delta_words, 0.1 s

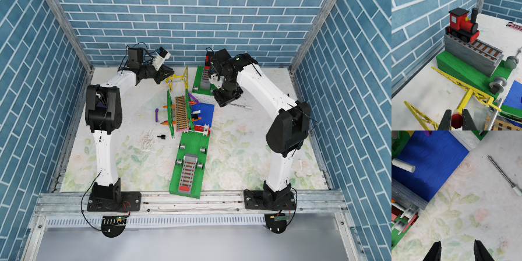R 135 702 532, -1 98 18, 86 -9 50, 36. L -99 740 738, 80 40 45, 50 -5 -86, 13. Camera 890, 2 87 49, 100 -2 0

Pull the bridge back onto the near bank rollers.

R left 19 up 31 near 5 tipaway 11 cw 9 tipright 1 open 1 L right 0 tipaway 0 close 13
